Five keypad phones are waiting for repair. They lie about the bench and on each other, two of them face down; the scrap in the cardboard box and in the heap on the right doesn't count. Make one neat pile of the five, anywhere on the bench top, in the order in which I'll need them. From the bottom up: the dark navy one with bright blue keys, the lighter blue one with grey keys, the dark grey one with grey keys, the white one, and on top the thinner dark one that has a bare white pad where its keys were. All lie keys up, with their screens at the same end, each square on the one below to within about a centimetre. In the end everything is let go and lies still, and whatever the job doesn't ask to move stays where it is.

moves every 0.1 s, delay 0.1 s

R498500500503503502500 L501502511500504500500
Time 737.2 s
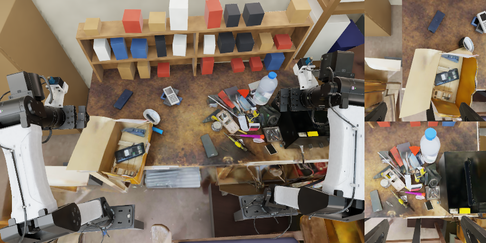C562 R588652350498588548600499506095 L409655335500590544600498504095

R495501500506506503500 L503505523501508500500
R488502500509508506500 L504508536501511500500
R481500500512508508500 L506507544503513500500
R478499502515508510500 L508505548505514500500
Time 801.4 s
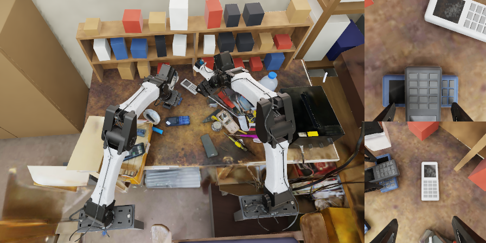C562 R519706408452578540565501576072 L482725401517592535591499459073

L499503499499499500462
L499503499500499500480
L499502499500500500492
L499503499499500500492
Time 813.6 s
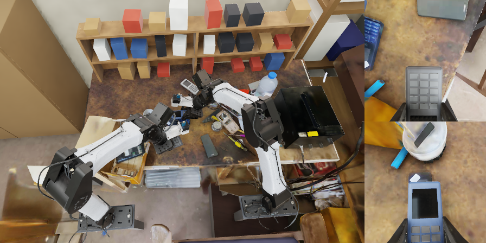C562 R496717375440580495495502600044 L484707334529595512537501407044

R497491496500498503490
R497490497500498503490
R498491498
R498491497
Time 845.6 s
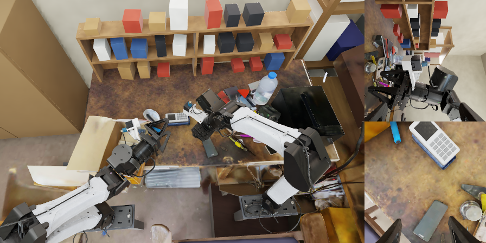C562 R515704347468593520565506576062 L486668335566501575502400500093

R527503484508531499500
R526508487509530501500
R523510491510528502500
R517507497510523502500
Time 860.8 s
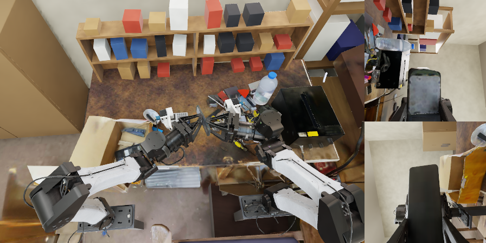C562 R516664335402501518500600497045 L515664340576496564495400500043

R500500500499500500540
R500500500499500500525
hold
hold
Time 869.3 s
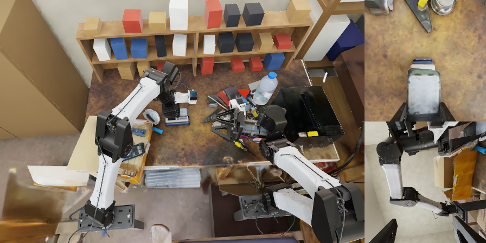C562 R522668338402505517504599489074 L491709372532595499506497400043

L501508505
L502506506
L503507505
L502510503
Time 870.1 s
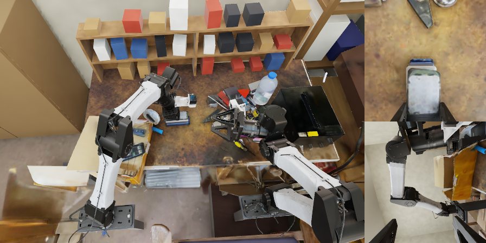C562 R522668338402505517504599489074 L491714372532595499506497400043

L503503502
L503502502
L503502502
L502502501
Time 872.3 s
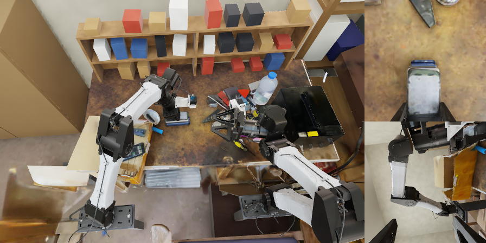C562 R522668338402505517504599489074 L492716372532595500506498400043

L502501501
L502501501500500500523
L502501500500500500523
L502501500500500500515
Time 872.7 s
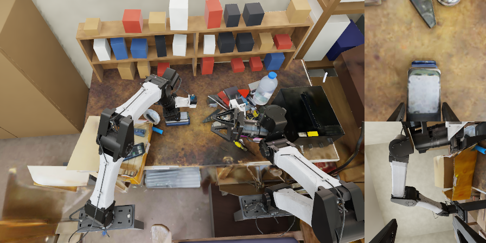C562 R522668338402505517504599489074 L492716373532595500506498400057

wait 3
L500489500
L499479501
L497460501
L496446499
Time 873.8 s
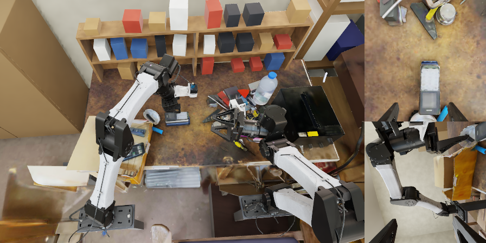C562 R522668338402505517504599489074 L493699375535594504506503400064

L488483492498501502500
L491485494
L493491495
L493493496
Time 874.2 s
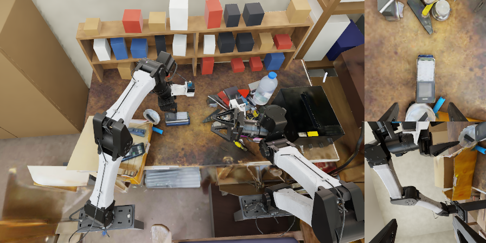C562 R522668338402505517504599489074 L489696373533594501506499400064

L494493499
L495493500
L496493500
L496493500
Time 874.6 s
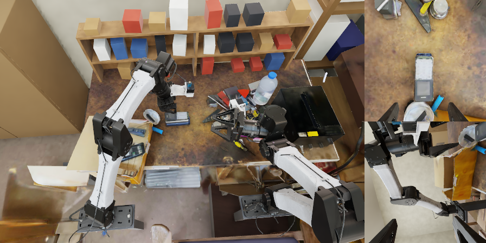C562 R522668338402505517503599489074 L488696373533595500506498400064

L496494500
L496494500
L496494500
L496494500
L496494500
L496494500
L496494500
L496494500
L497495500
L498497500
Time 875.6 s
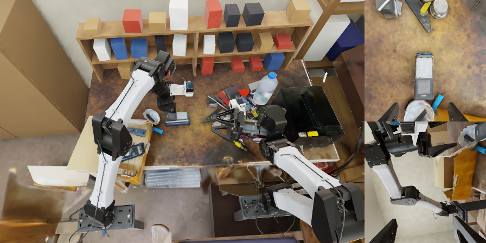C562 R522668338402505517503599489074 L488695373533595500506498400064

L499497500
L500498500
L500498500
L500498500
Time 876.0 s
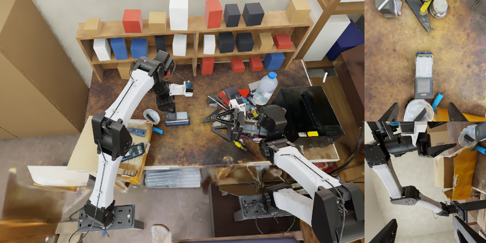C562 R522668338402505517503599489074 L487694373533595500506498400064

L500498500
L500498500
L500498500
L500498500
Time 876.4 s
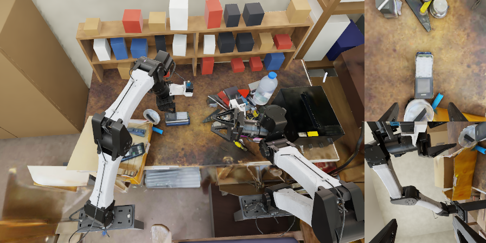C562 R522668338402505517503599489074 L487694373533595500506498400064

L500498500
L500498500
L500498500
L500498500
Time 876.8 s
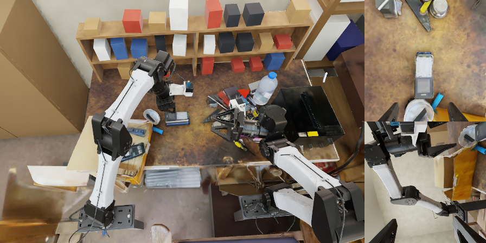C562 R522668338402505517503599489074 L487694373533595500506498400064

hold
hold
hold
hold
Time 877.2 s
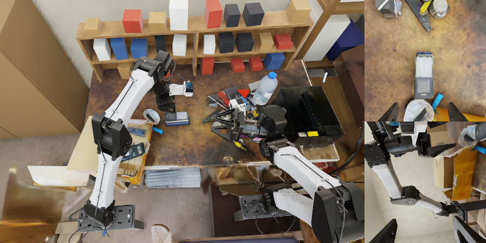C562 R522668338402505517503599489074 L487694373533595500506498400064

done
